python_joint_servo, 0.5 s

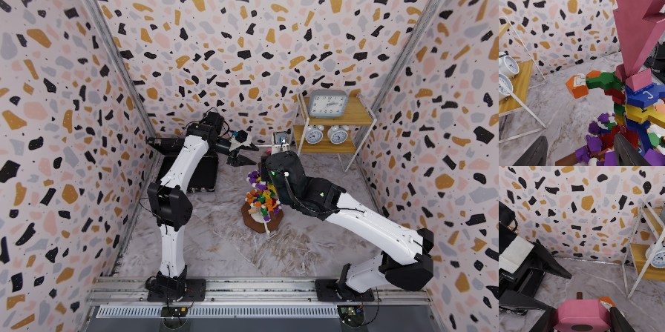R joints 59 86 95 -33 49 18, 309 -20 405, 95 13 -27, 14 -99 2, 43. L joints -17 121 127 -72 70 77, 382 32 317, -12 -95 -30, -96 19 -22, 58. Camera -129 62 879, 64 -2 -77, 0 -100 2
right.servo_j([1.037, 1.499, 1.661, -0.572, 0.852, 0.311])
right.gripper.move(0.043)
left.servo_j([-0.293, 2.112, 2.223, -1.254, 1.214, 1.348])
left.gripper.move(0.058)

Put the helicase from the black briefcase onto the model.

right.servo_j([1.041, 1.468, 1.581, -0.514, 0.856, 0.305])
right.gripper.move(0.000)
